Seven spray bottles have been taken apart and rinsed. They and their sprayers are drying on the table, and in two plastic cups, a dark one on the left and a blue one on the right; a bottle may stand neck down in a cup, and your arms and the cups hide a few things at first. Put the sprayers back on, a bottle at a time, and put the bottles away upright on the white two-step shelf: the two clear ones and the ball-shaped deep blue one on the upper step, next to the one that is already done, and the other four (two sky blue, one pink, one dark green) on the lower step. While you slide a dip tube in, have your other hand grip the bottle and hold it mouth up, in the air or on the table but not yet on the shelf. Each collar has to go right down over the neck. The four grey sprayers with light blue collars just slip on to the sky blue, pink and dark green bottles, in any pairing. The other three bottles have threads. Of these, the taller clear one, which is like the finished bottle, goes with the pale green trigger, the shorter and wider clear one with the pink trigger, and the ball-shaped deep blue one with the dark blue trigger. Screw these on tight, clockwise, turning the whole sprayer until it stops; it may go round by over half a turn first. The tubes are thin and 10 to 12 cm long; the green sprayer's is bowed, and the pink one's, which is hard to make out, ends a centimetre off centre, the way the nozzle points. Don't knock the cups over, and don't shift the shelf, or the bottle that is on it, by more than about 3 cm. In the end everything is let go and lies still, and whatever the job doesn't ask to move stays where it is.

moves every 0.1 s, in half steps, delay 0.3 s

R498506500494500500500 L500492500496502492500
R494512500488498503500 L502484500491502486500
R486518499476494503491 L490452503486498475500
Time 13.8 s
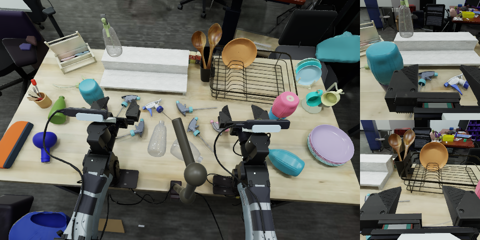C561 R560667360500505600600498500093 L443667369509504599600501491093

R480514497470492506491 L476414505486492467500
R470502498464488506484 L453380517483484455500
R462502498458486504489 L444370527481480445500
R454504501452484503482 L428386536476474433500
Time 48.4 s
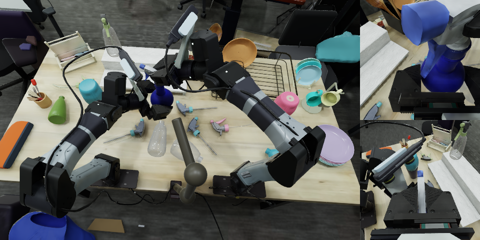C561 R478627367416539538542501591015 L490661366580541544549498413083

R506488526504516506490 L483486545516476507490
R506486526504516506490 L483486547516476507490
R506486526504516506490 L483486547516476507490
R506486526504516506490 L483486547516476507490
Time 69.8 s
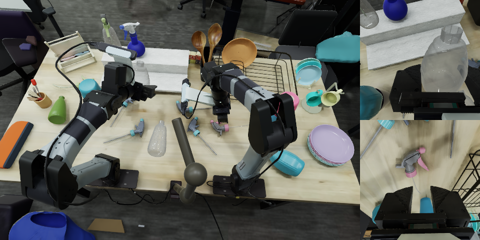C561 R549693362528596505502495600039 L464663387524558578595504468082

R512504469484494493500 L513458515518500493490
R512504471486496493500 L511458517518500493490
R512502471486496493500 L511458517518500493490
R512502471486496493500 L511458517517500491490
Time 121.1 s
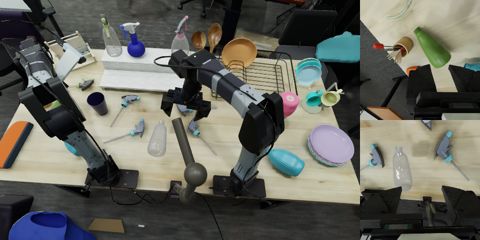C561 R502676351485598492598514488091 L375680381471595514571531437041

R431550452475506483500 L512562599449592521500
R455542457481504485500 L525560593457580519500
R470534464483502485500 L531558586463568516500
R490524471487500487500 L530544562477546509500
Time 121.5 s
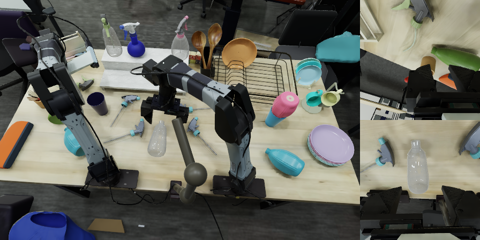C561 R484684348489598482599509487091 L374688400466594507530518406041

R501518476489496489500 L525534547488526503500
R513512475489496489500 L513520517492512500500
R515510475491496488500 L502510504496506498500
R515510475491498488500 L496508494494502498500
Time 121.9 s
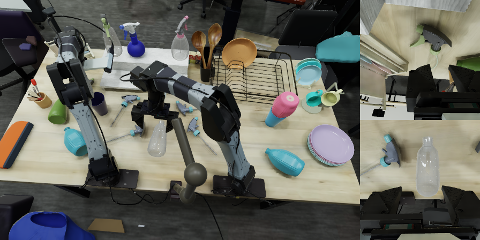C561 R477689346491597479599507486091 L381696416462592507497507400041

R515510475489498489500 L496510492494502498500
R515510475489498489500 L496510492494500498500
R515508477489498489500 L495512490494500498500
R513504483494498492500 L497512490494500498500
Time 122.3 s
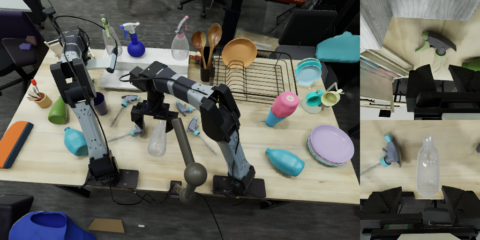C561 R477689345491597478599506486091 L382697419461592509493507400041

R509500489496500496500 L497510490
R506498496 L496506492
R504498498 L496502494
L496500496
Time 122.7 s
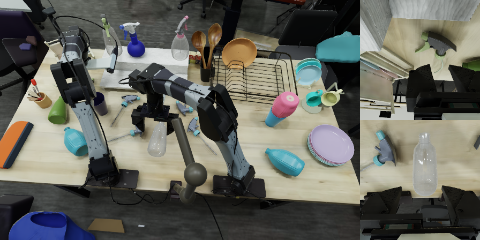C561 R478690343495597475599502487091 L382698419462592508493505400041

hold
hold
hold
hold
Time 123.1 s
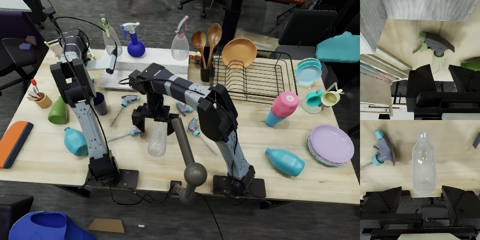C561 R478690343496597474599501487091 L382699418462592506493504400041

R495504512510504501500 L500502500
R488510527520508503500 L498506500498502500500
R479518517519506509500 L494516498496502500500
R472520506517502513500 L488524499494504500500
R474526500513500513500 L484538497492502500500
R474532500511500511500 L480544497492502500500
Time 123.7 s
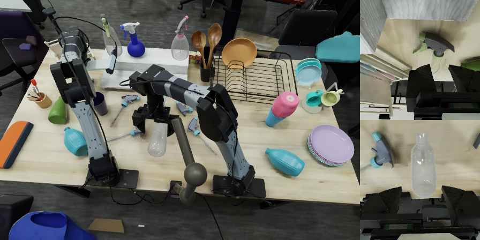C561 R479693343496597475599500485091 L382699418462592506493503400041

R476538501511502509500 L478542501
R478540499509502510500 L478536505
R482534499508500508500 L480530507
R484530499506498508500 L482532507
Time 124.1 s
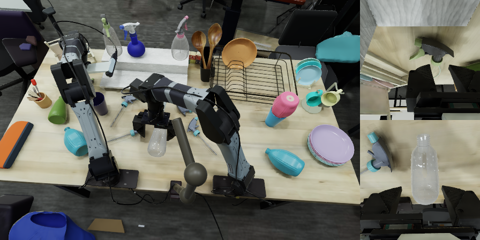C561 R478698341495597477599502485091 L380703416463593502492499400041

R484522501506498506500 L488534503
R488520499506498504500 L492536498
R498514492502498500500 L494530496
R507512488500496496500 L496524496
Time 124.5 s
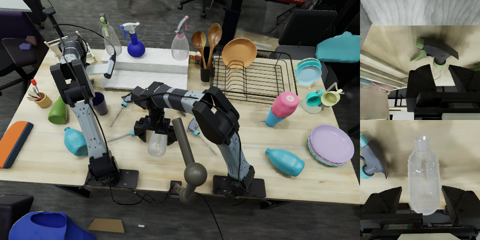C561 R478706338495597477599502485091 L377707418462593503491500400041

R506506494 L496518498
R502502498 L498518496
R502502498 L500518494
L500518494
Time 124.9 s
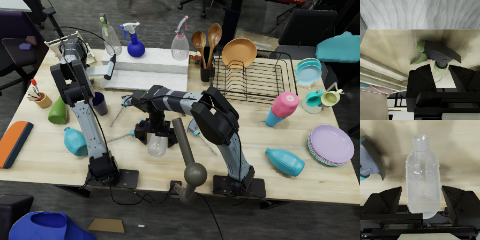C561 R478708337495597477599501486091 L376709418462592503491500400041

L500516494
L498510498
L498506498
L500506498
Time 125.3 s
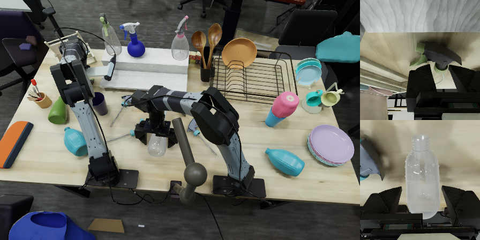C561 R479708337496597477599501486091 L376710418462593503491500400041

L498506496
L500506496
L500506496
L500506496
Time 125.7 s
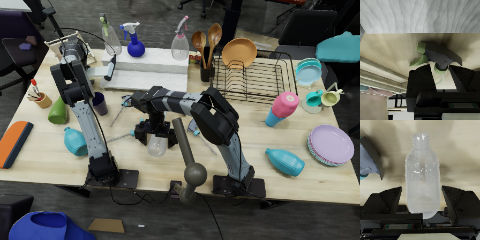C561 R479709336496597477599501487091 L376710418462593503491500400041

L498504496
L498504496
L500504496
L500504496
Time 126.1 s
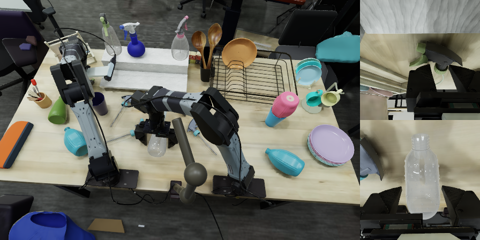C561 R479709336497597477599501487091 L376711418463593504491500400041

L498504496
L498504496
L500504496
L498504496
R498500500500500500460 L498504496498500500460
R498500500500500500460 L500504496498500500460
R498500500500500502460 L500504496498500500472
R498500500500500502460 L498504496498500500473
R498500500500500500460 L498502496498500500473
R498500500500500500460 L498504496
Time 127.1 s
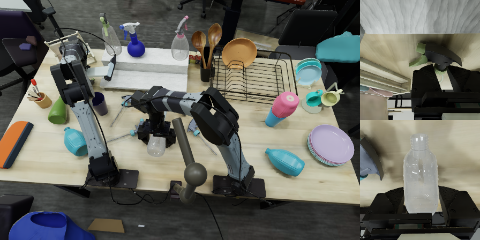C561 R479709336497597477599500487070 L377711418463593504491500400028

R506496496498500498490 L501500488494500498490
R512492491496500496490 L505498478490500497490
R508484496498498498490 L516482473490502493490
R504474502502494502490 L526466468487502487490
R487458521515490513490 L548436461489504479490
R470444540526486527490 L570404462492506470490
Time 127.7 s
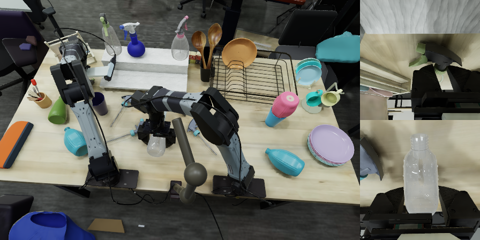C561 R479709336497597477599500487070 L377711418463593503491500400028

R461426556540480540490 L598372464504506462490
R458422567551476547490 L622340471515506455490
R462424574561474550490 L643312472527504452490
R461426582569472552490 L653296471533502450490
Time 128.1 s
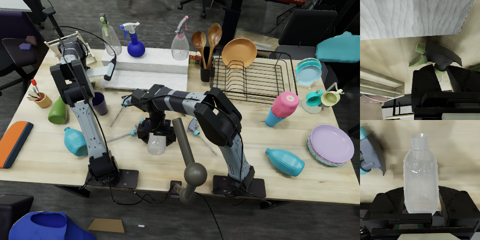C561 R479706337495598480600503491070 L379709412467594495491492401028

R463430590575472552490 L664300466535500448490
R462428600581472549490 L672318460533498444490
R458426609585474547490 L672330458533494440490
R456420611587476545490 L672332458534492438490
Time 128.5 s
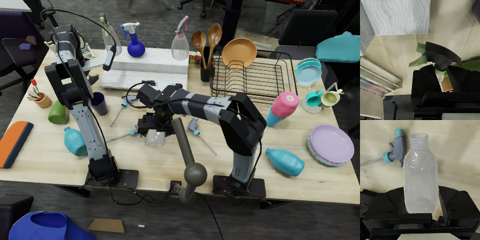C561 R477696342476597501597524508070 L391693406484599498489496401028

R457418613587478543490 L670326464540488436490
R459416613587482543490 L672320468544486433490
R458414611585482541490 L673312482550484431490
R456408607583482541490 L674306494554482427490
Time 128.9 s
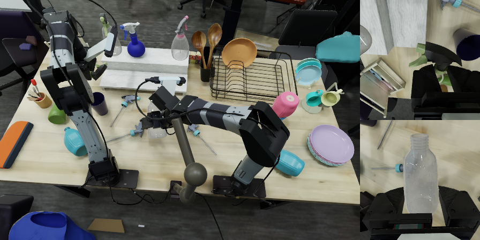C561 R477692352456585528588534534070 L412670401507599511494512401028

R458402605583482541490 L676304496549480421490
R460402603581484541490 L676302494547480415490
R468412596578484535490 L678300492543482409490
R475420590576484532490 L680296489538484404490
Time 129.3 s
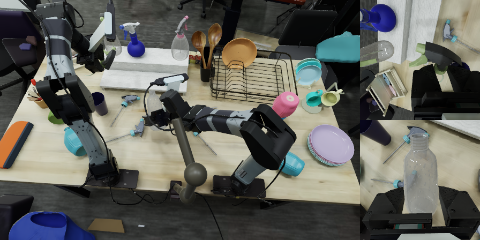C561 R476690364443567547579531553070 L431651399529591530510528404028

R487420583576486530490 L685298485528488398490
R493416581578486529490 L687302479522492393490
R502422572574488528490 L680332463510502399490
R510430564570488524490 L669358450503510408490
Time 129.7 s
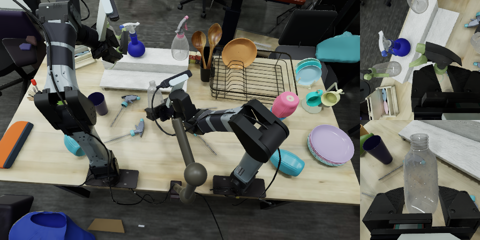C561 R475687376435546560574520564070 L452633399552573545535531411028

R515440549559490521490 L637388444504514428490
R516448539551492517490 L609414442505516444490
R514462527535496514490 L569426446512514465490
R513478523521500511490 L543430449519514479490
